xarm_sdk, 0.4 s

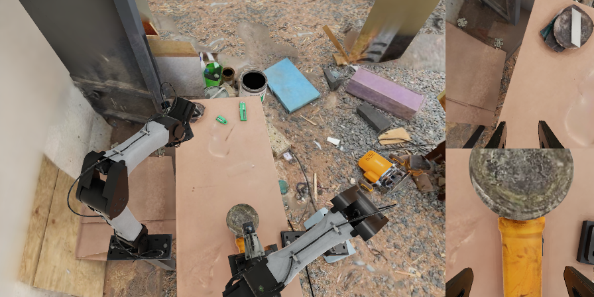R -45 -72 108, 46 9 -88, 21 -98 1, 91. L 369 168 120, 47 13 -87, 36 -93 6, 33. Camera -167 -8 967, 49 1 -87, -2 -100 -2
right.set_servo_cartesian([-45.4, -71.9, 108.0, 179.3, -28.0, 12.4])
right.set_gripper_position(841)
left.set_servo_cartesian([368.7, 168.3, 119.6, 176.2, -29.0, 22.9])
left.set_gripper_position(307)

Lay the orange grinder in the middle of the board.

right.set_servo_cartesian([-45.6, -75.2, 106.7, 179.3, -28.2, 13.1])
right.set_gripper_position(850)
left.set_servo_cartesian([368.7, 168.5, 119.5, 176.2, -29.0, 22.8])
left.set_gripper_position(315)
